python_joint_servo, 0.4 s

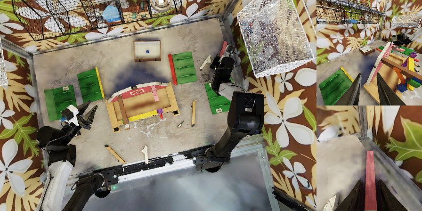R joints -18 128 62 36 10 7, 512 -494 13, 75 -43 -51, -50 -87 0, 38. L joints 4 77 33 28 50 9, 360 194 208, 66 -74 -17, -74 -67 7, 34. Camera 248 -70 867, 8 -2 -100, -21 -98 0
right.servo_j([-0.311, 2.238, 1.089, 0.624, 0.182, 0.125])
right.gripper.move(0.038)
left.servo_j([0.065, 1.346, 0.576, 0.497, 0.876, 0.149])
left.gripper.move(0.034)

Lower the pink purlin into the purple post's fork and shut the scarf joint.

right.servo_j([-0.313, 2.240, 1.092, 0.625, 0.177, 0.121])
right.gripper.move(0.000)
